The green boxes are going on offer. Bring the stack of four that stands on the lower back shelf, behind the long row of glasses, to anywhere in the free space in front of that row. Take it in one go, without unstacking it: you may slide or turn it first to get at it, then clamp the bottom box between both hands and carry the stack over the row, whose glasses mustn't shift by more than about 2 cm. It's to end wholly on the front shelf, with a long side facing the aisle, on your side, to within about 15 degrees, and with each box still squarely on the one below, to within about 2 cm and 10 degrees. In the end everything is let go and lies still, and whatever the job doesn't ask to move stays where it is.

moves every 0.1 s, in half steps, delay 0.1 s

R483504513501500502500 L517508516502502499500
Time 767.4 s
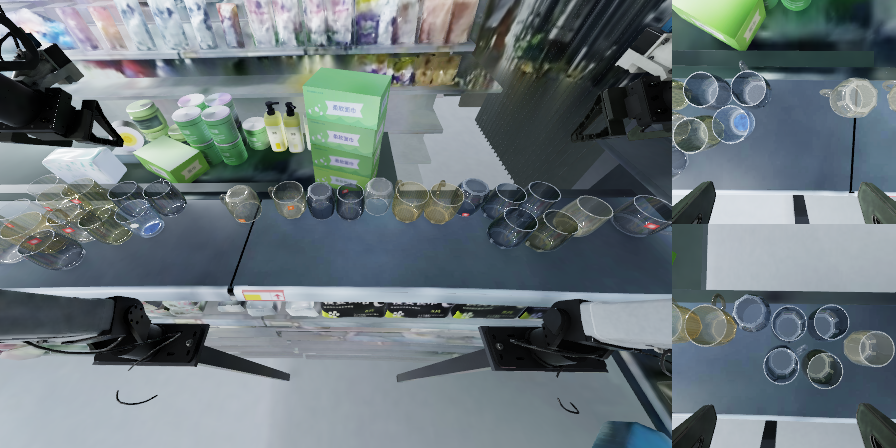C554 R616561343501588547600499501092 L392561345499589546600501499092

R466508527501502504500 L534514530505502496500
R438518552505504509500 L563528558508504493500
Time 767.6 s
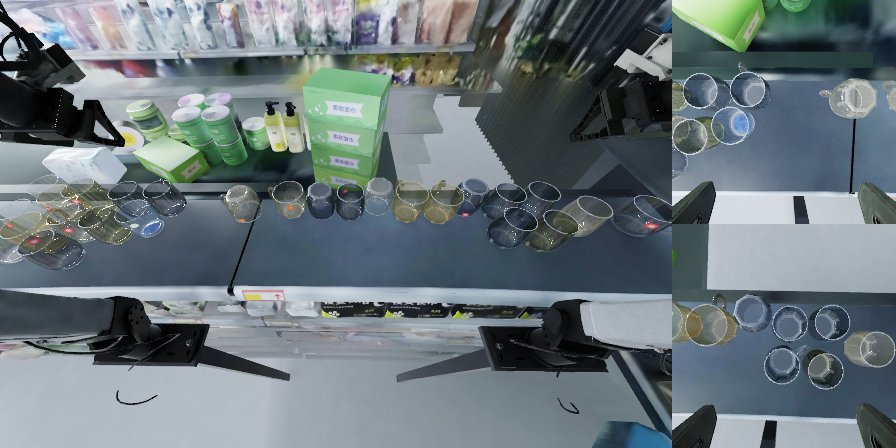C554 R615561344500588547600499502092 L393561346500588547600501498092

R423526569504510513500 L581540576510502491500
R408536582503516518500 L597554594511502488500
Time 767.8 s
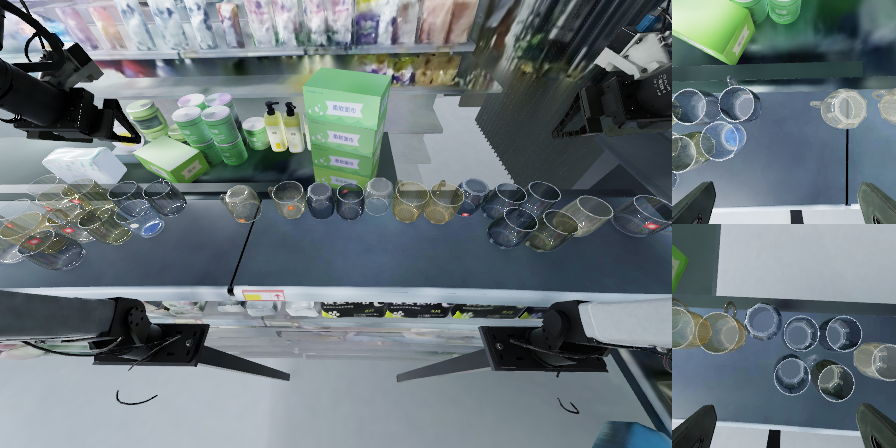C554 R609562349497587549600501505092 L399563352503586551600500495092

R400544592504520520500 L603564601511500486500
R400552597504522520500 L603570607511500486500
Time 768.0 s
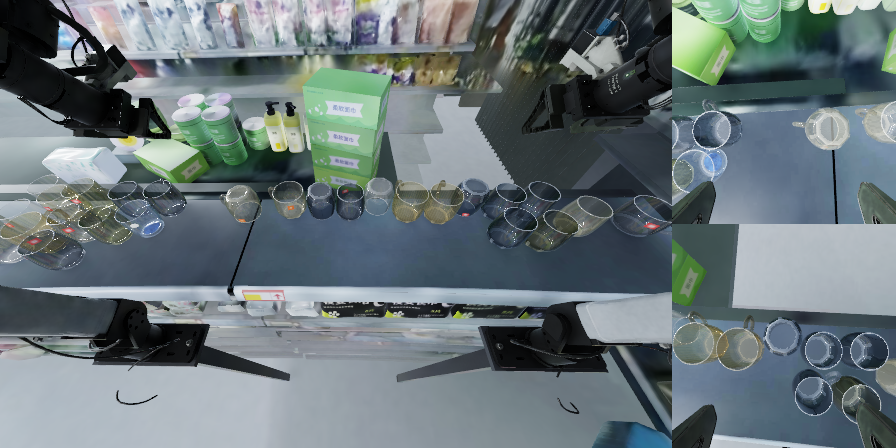C554 R600565356493586551600505505092 L408567361507583555600497491092

R401558596502522520500 L599574608509500487500
R408564597502522520500 L593578610509500487500
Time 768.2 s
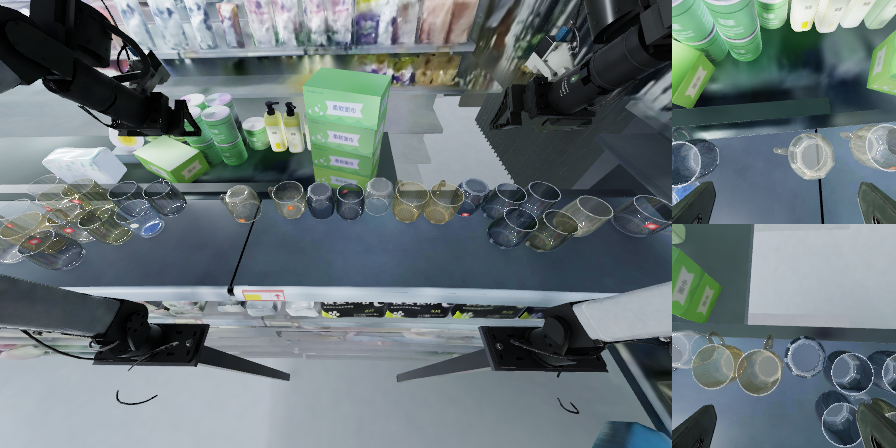C554 R590569365490584553599510504092 L417572371512580559599494488092

R410570598504522520500 L590582611511500486500
R416580596504520520500 L584588613511502488500
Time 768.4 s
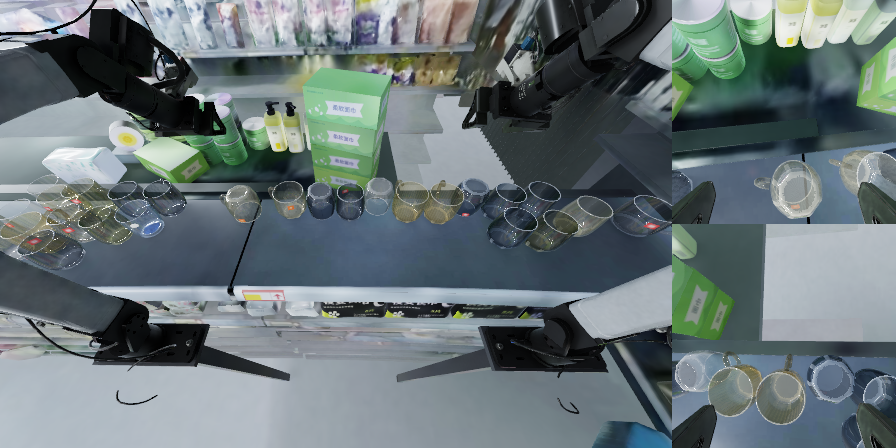C554 R580576376487582555599516500092 L427580385516575564599491486092

R422588594502518520500 L581594611509504489500
R429600590501518518500 L575604611509506489500
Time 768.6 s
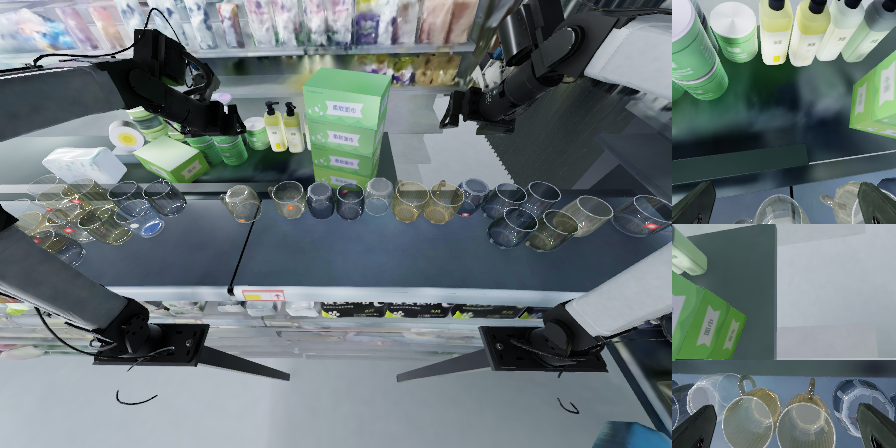C554 R574581383484580557598520499092 L433585393519572566598489484092

R433608589501516518500 L572602614511506488500
R439618581501514518500 L565600614515508487500
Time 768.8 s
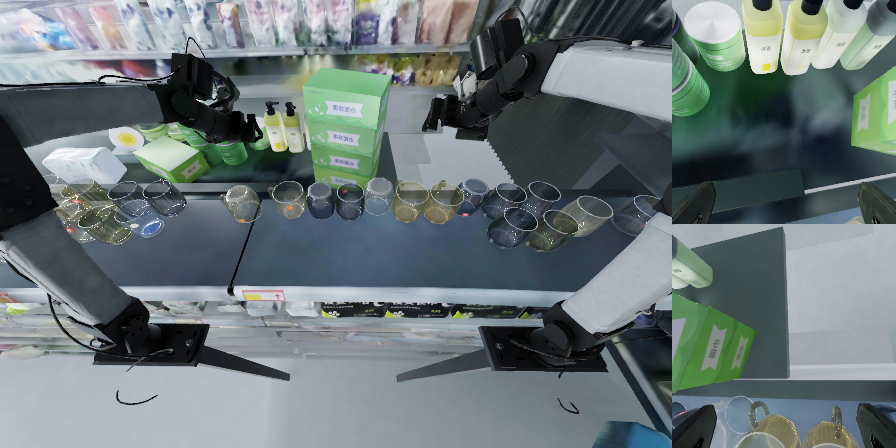C554 R568589392482578560597525497092 L438596402521570568598488483092

R445628575501514518500 L565594614519510486500
R456634561499512517500 L560596603517510487500
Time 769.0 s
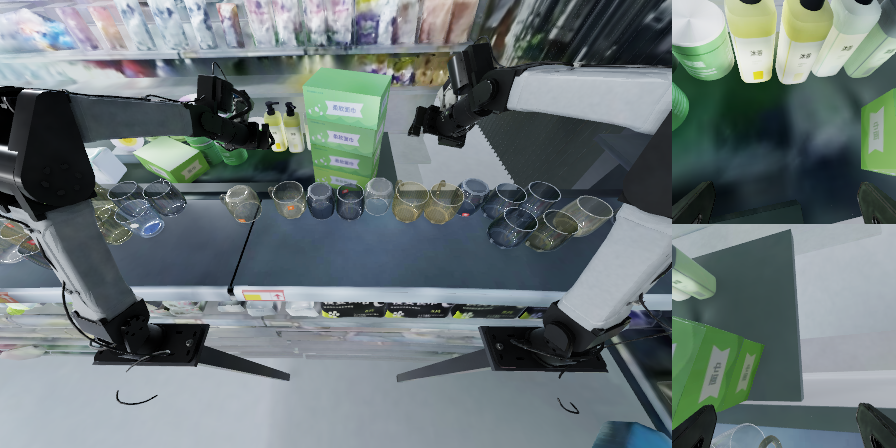C554 R563598399480576562595529495092 L442607412523567571597486481092

R459638550496510516500 L555600594515512487500
R469628534495508510500 L548596575510510491500
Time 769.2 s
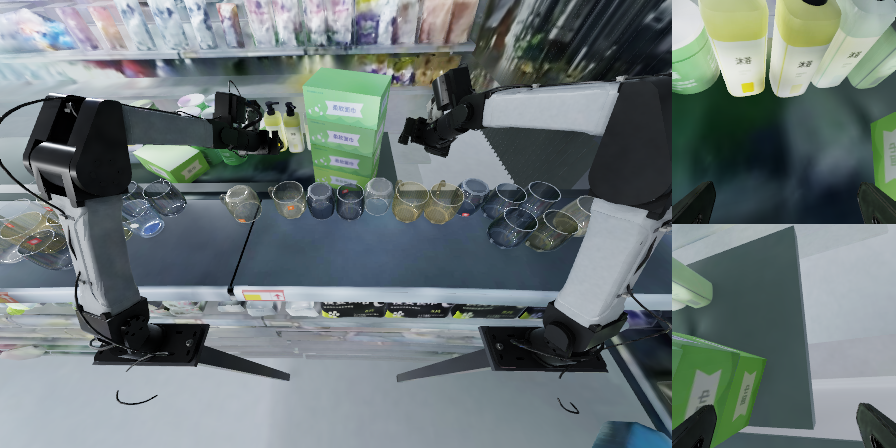C554 R559609405479574564594533493092 L445617420526563573597485479092

R474618525493506506500 L541588561506508492500
R479596515495504504500 L535566546505506494500
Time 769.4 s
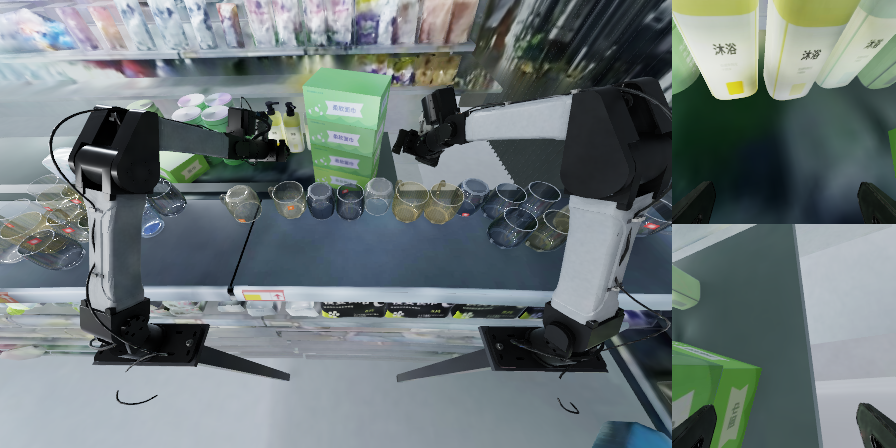C554 R557620409479574564593535491092 L448628426528562573596483478092

R482578510 L531546541507504494500
R487556506 L528524531507504494500
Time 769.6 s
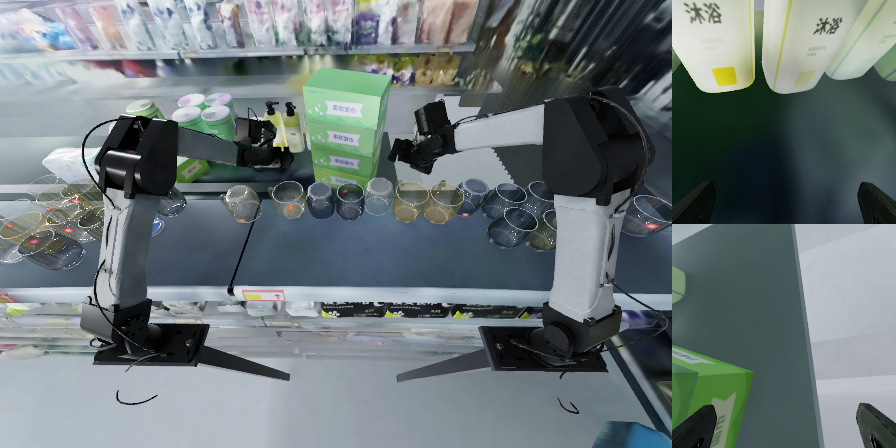C554 R556627410478575563593535490092 L449636428528563573596483477092

R490544503 L526512524507504494500
R492528500 L522498518507504494500
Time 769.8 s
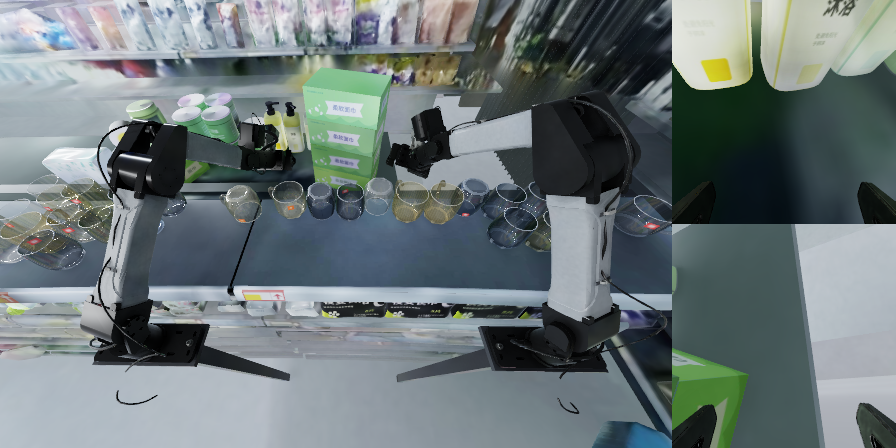C554 R555632411478575563593535490092 L449640430528563573596483477092

R493520498 L522488516507504496500
R493514498 L521484515507504496500
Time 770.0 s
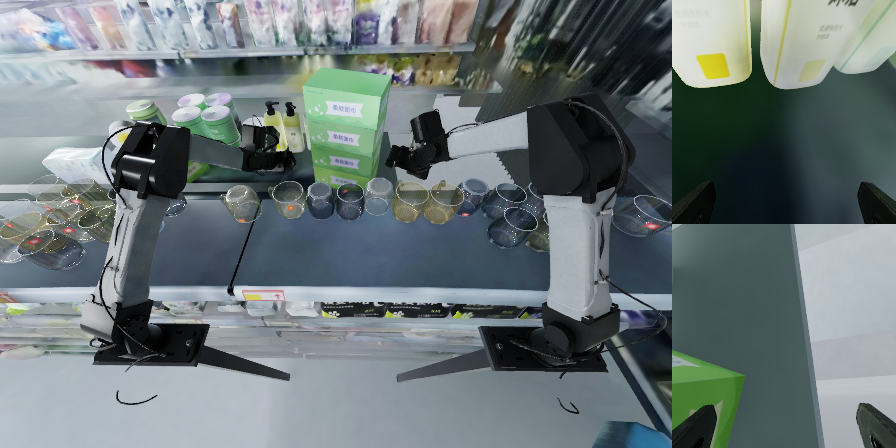C554 R555633411478575563593535490092 L450640430528562573596483477092

R494512500 L521484515507504496500
R496512499 L520486513507504496500
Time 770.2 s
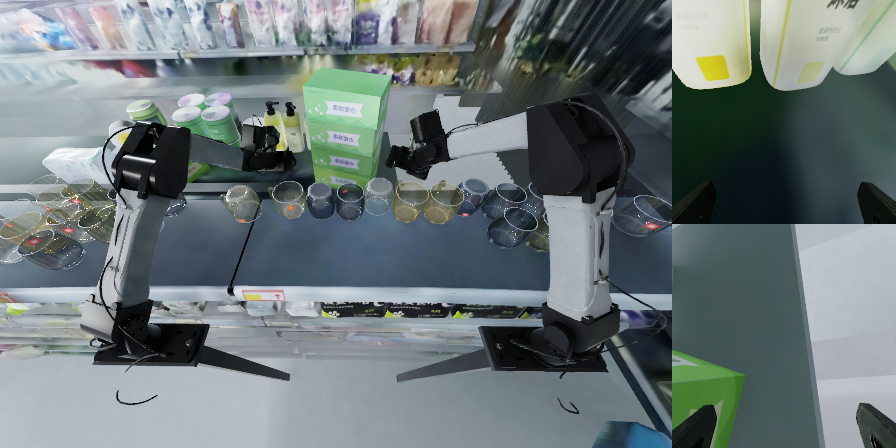C554 R555633410478575563593535490092 L450640430528562573596483477092

R496512499 L520486513505504496500
R496512499 L517490507503504497500
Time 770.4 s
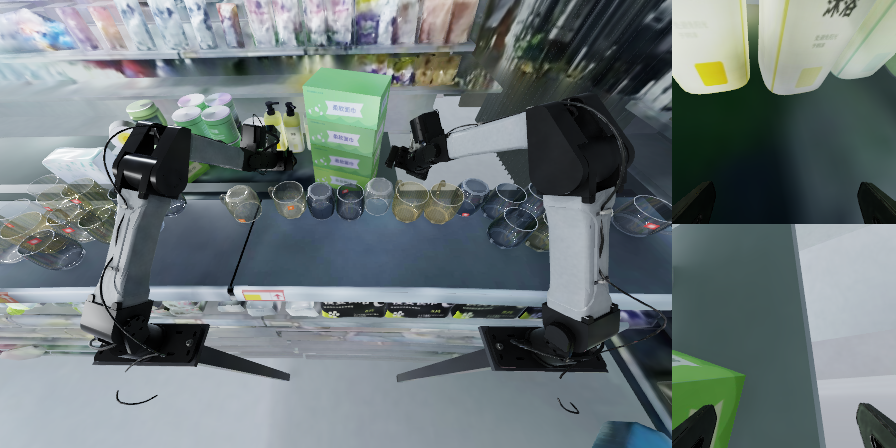C554 R555633410478575563593536490092 L450639431529561574596483477092

R498508499 L511494503
R500504500 L504502501
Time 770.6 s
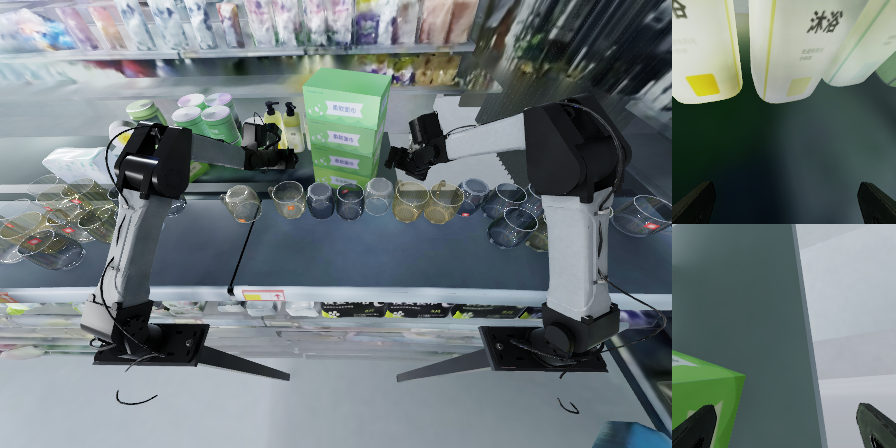C554 R554634410478575562593536489092 L452638432530560574595482475092

hold
hold
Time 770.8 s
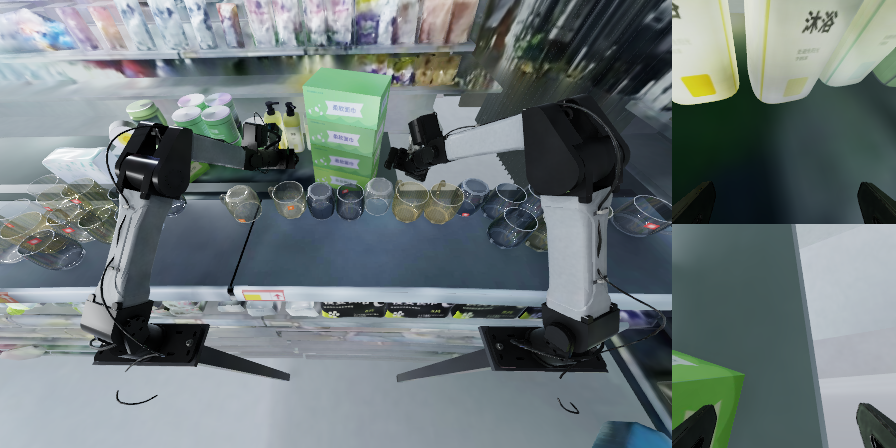C554 R554634410478575562593536489092 L452638432531560574595482475092

hold
hold
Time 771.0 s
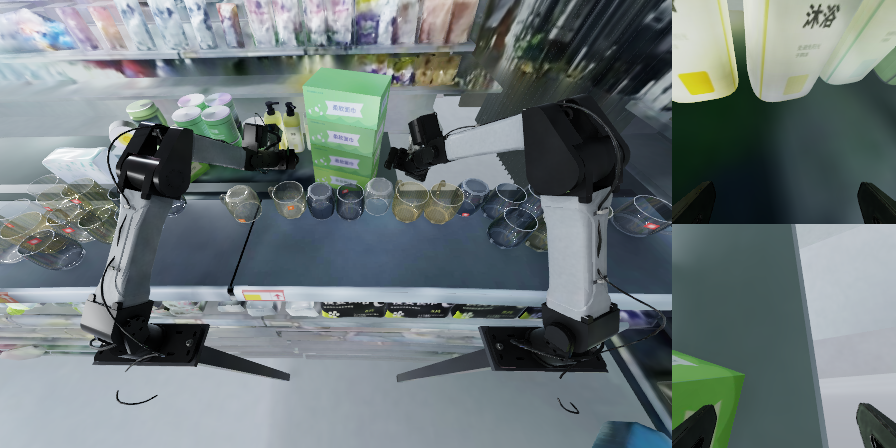C554 R554634410478575562593536489092 L452639432531560574595482475092

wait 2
R487500504502500501500
R473498506
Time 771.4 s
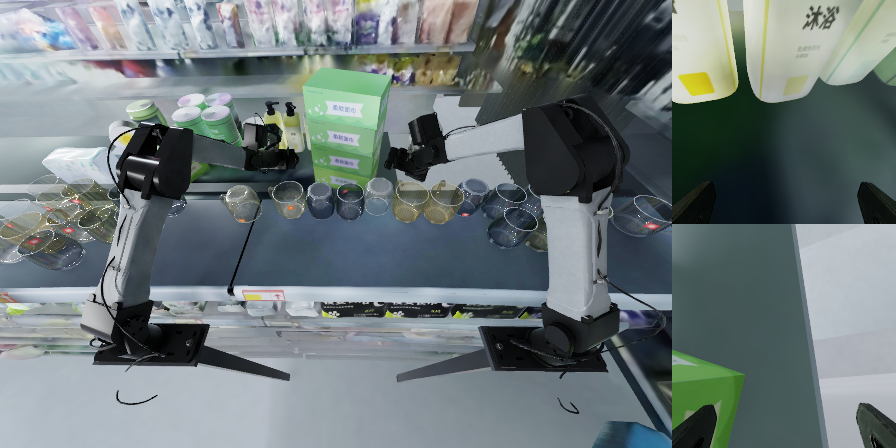C554 R554634410478575563593536489092 L452639432531560574595482475092

R465498508
R463488515
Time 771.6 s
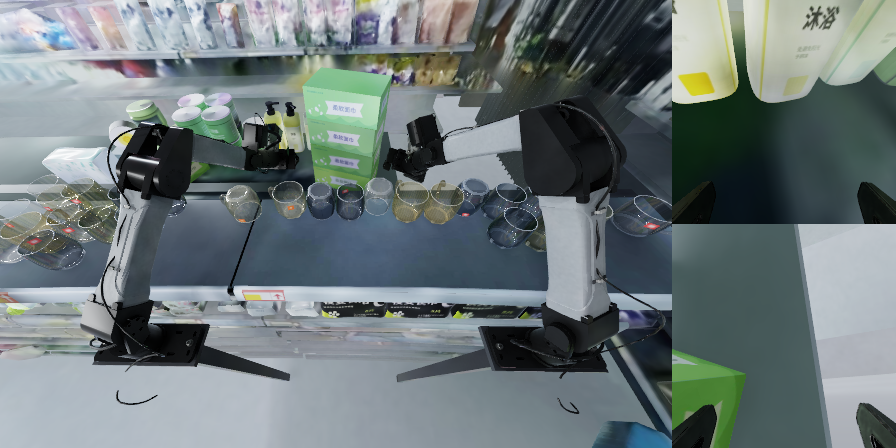C554 R551637409478575562593536489092 L452639432531560574595482475092

R469472522507498504500
R476458524510498505500
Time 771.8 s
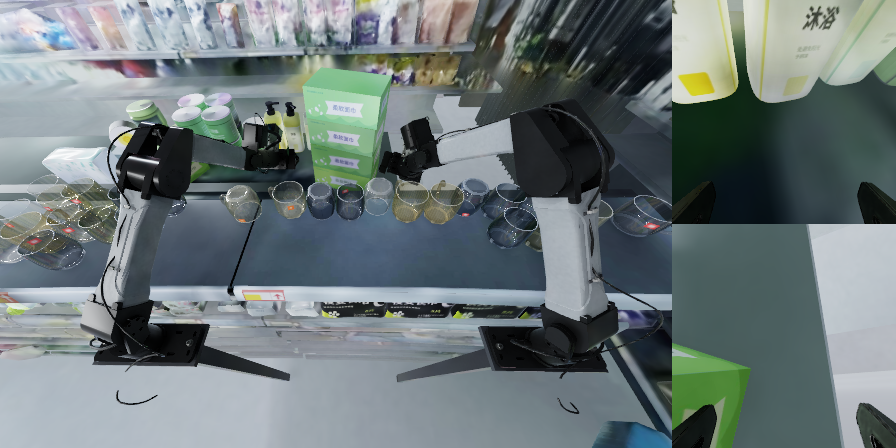C554 R549637409477576561593536490092 L452639432531560574595482475092

R473460529511492507500
R465458538511488507500
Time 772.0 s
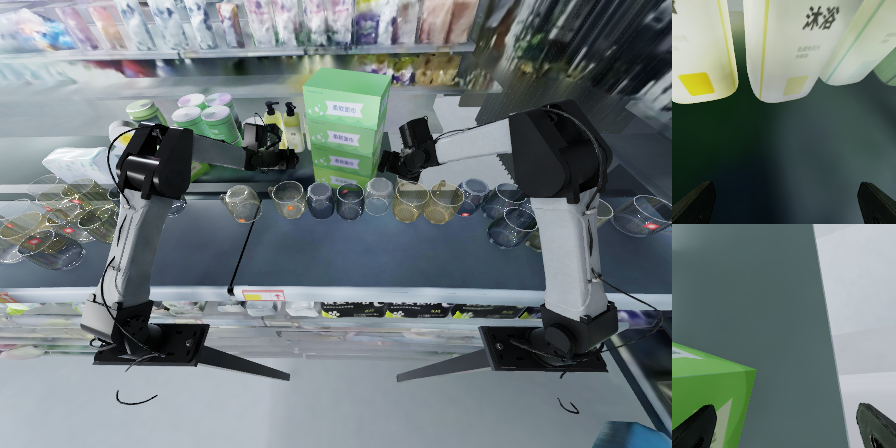C554 R548637410477575562593536490092 L452639432531560574595482475092

R458462548514480506500
R454466556520472504500
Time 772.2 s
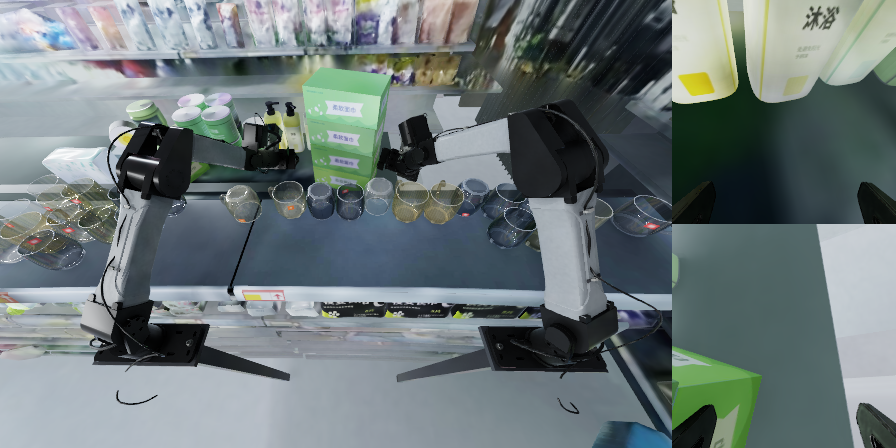C554 R548636412477574563593537491092 L452639432531560574595482475092

R444466563528464504500
R435464568532458503500
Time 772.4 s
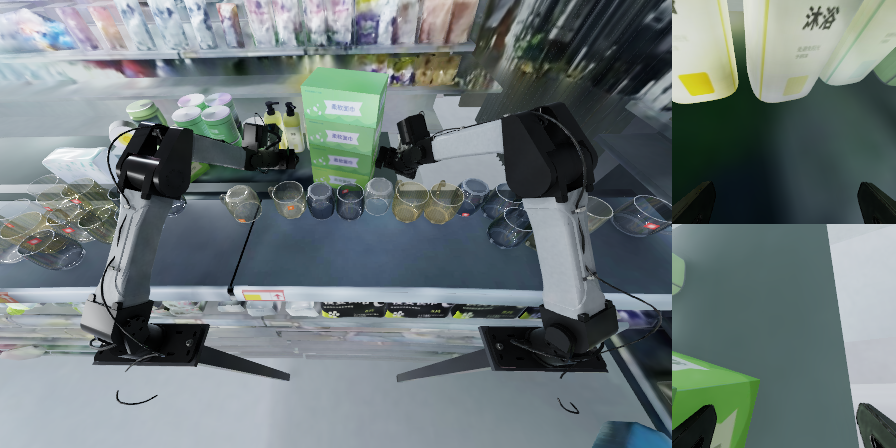C554 R546636418474571565593536498092 L452639432531560574595482475092

R426462566534454502500
R421460563535452504500
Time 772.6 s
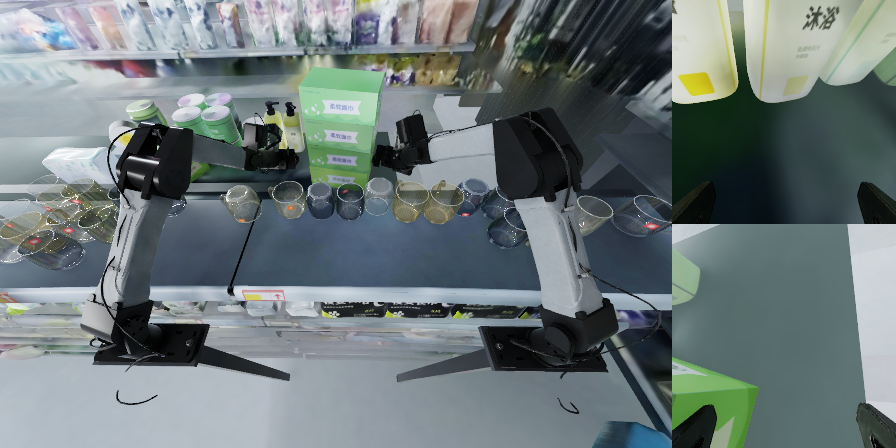C554 R543636422470568567593535506092 L452639432531560574595482475092

R420460553533452505500
R422460546531454505500
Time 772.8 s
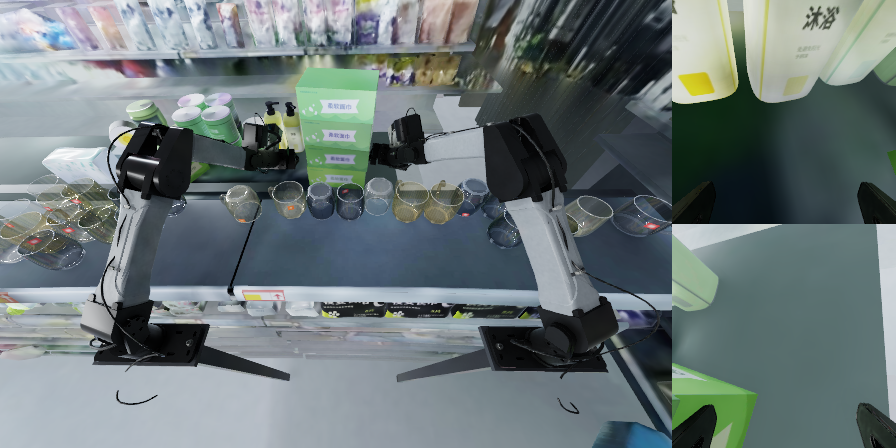C554 R540636427465563570593534516092 L452639432531560574595482475092

R430460531525460505500
R437460521521464506500
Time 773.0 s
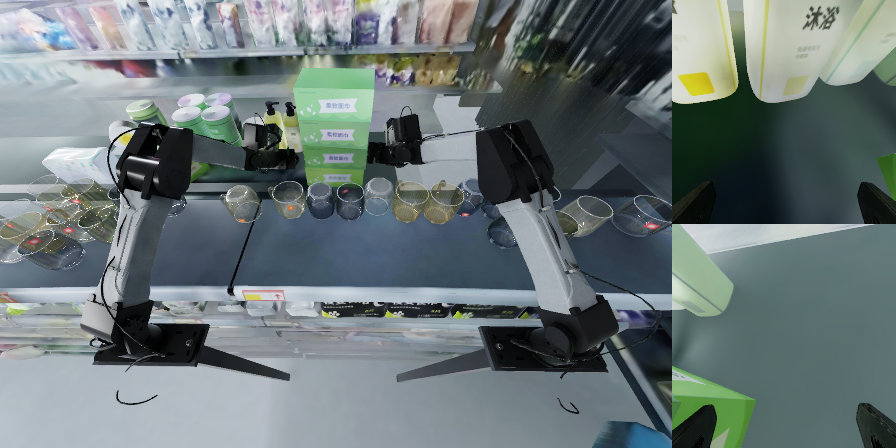C554 R536635432459558570591533527092 L452639432531560574595482475092

R465464508515478500500
R488466502511490497500
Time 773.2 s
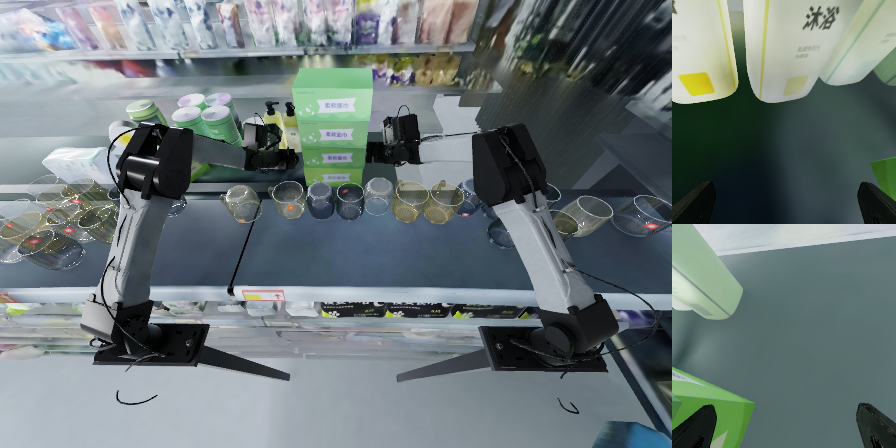C554 R535635433457557570590532530092 L452639432531560574595482475092

R505476496508500491500
R521486494507508488500
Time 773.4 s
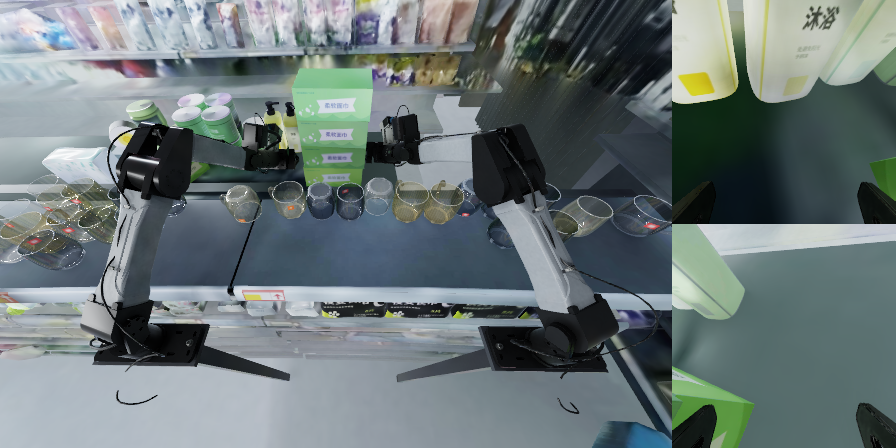C554 R535636433457556570590530531092 L452639432531560574595482475092

R524496491506514486500
R524488495510518484500
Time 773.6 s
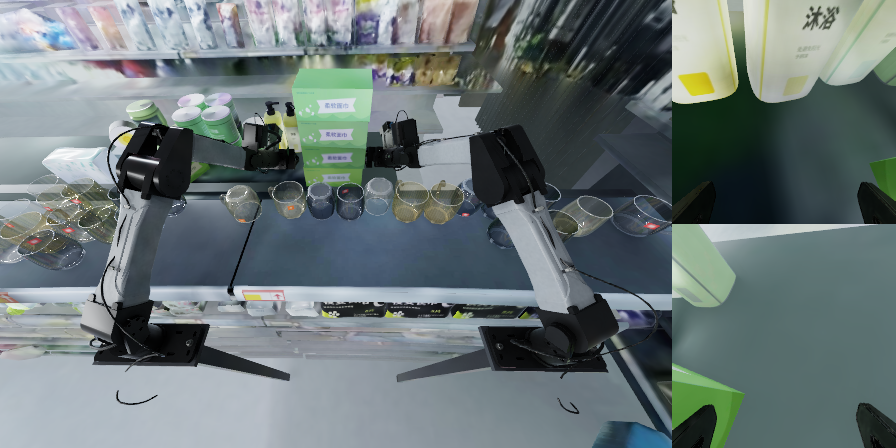C554 R536640431460558570591528529092 L452639432531560574595482475092

R518480497509516487500
R515486495505514488500
